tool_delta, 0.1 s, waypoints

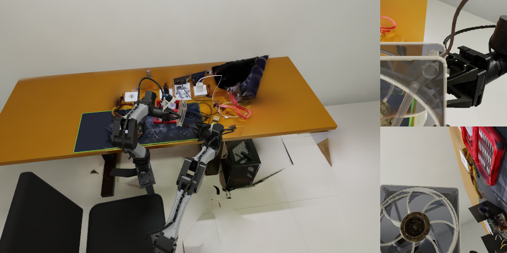R 21 1006 872, -63 11 77, -23 92 -32, 36. L -66 938 874, 96 27 -2, 7 -34 -94, 4. Camera 1152, 0 76 65, 100 0 0

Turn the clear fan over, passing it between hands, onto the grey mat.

R498499505501497496499 L514505495497506507496
